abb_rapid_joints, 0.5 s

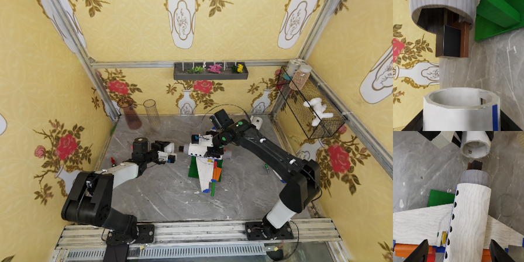R joints 35 96 90 -57 -16 -55, 309 -36 219, 21 48 -85, 97 -1 24, 69. L joints -9 88 37 18 29 89, 375 163 121, 65 -59 -48, -55 7 -83, 68. Camera -109 17 849, 64 -1 -77, -2 -100 0
T_ROB_R: MoveAbsJ [34.7,96.2,90.0,-56.9,-15.9,-54.6], vmax, fine, tool0;
T_ROB_R: g_MoveTo 69.5;
T_ROB_L: MoveAbsJ [-9.3,88.4,36.6,17.6,28.7,89.0], vmax, fine, tool0;
T_ROB_L: g_MoveTo 68.1;

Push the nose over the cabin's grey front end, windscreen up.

T_ROB_R: MoveAbsJ [34.7,96.3,90.0,-56.9,-15.9,-54.6], vmax, fine, tool0;
T_ROB_R: g_MoveTo 70.3;
T_ROB_L: MoveAbsJ [-12.3,87.5,37.7,19.6,28.1,89.2], vmax, fine, tool0;
T_ROB_L: g_MoveTo 53.6;
